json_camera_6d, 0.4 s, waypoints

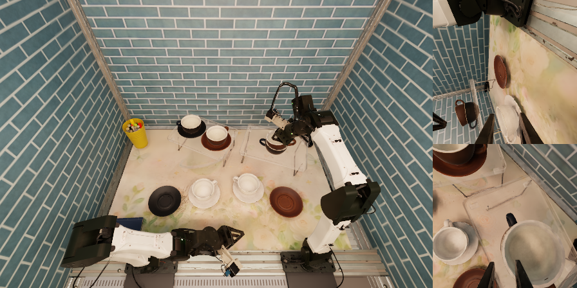R 254 -34 825, -31 17 94, 69 -63 34, 25. L 86 343 718, 86 5 50, -39 68 61, 27. Camera 892, 0 -65 -76
{"right": {"position": [0.254, -0.034, 0.825], "rotation": [-0.651, -0.755, -0.081, 0.692, -0.634, 0.345], "gripper": 0.025}, "left": {"position": [0.086, 0.343, 0.718], "rotation": [0.312, 0.727, -0.612, -0.395, 0.685, 0.613], "gripper": 0.027}}

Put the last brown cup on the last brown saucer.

{"right": {"position": [0.257, -0.024, 0.846], "rotation": [-0.655, -0.754, -0.046, 0.680, -0.616, 0.397], "gripper": 0.026}, "left": {"position": [0.086, 0.343, 0.718], "rotation": [0.310, 0.727, -0.612, -0.394, 0.684, 0.613], "gripper": 0.028}}
